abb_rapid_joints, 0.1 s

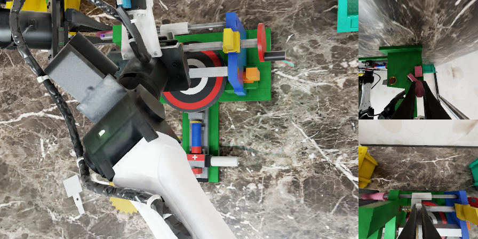R joints 43 126 111 -40 26 33, 455 24 135, 68 3 -73, 4 -100 -1, 10. L joints -6 134 117 -62 48 -100, 477 136 108, 7 -74 -67, 100 3 7, 15. Camera 299 -189 692, 7 32 -95, 3 -95 -32
T_ROB_R: MoveAbsJ [43.3,126.4,111.4,-40.1,26.2,33.2], vmax, fine, tool0;
T_ROB_R: g_MoveTo 9.6;
T_ROB_L: MoveAbsJ [-6.5,133.8,116.6,-61.8,47.6,-100.3], vmax, fine, tool0;
T_ROB_L: g_MoveTo 14.9;

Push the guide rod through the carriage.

T_ROB_R: g_MoveTo 0.0;
T_ROB_L: MoveAbsJ [-7.8,133.6,116.1,-59.9,46.9,-102.9], vmax, fine, tool0;
T_ROB_L: g_MoveTo 0.0;
